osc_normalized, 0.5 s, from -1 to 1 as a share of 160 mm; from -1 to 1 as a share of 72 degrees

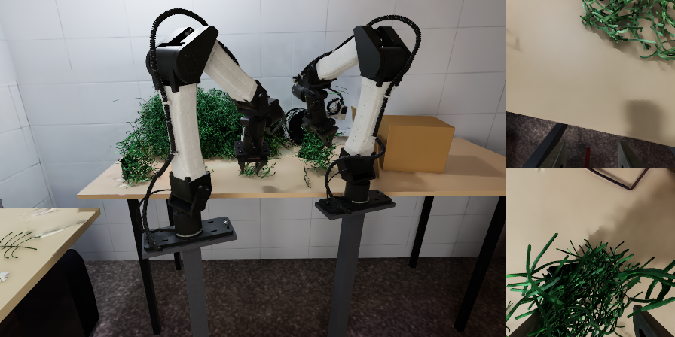R 268 -275 177, 21 -36 -91, -97 -17 -16, 68. L 205 15 128, 36 0 -93, -12 -99 -4, 42. Camera -587 265 471, 88 -29 -38, -32 -95 -1

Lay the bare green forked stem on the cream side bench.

[-0.017, -0.302, 0.180, -0.001, -0.006, -0.001, -0.31, 0.000, -0.774, -0.091, 0.003, 0.001, -0.128, 0.10]
